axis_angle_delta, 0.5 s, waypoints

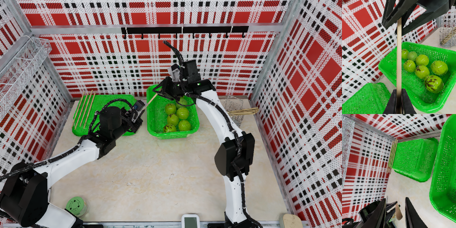R 484 -10 322, 38 80 -46, 22 -57 -79, 26. L 425 60 263, 83 -50 -25, -56 -73 -39, 6. Camera -125 -70 903, 64 0 -77, -1 -100 -1

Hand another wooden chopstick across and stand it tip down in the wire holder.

right position: -0.1 -0.1 0.0; rotation: 0.88 -0.41 0.22 0.2; gripper: 0.0
left position: 0.1 0.1 0.1; rotation: -0.48 -0.41 0.78 0.4; gripper: 0.0
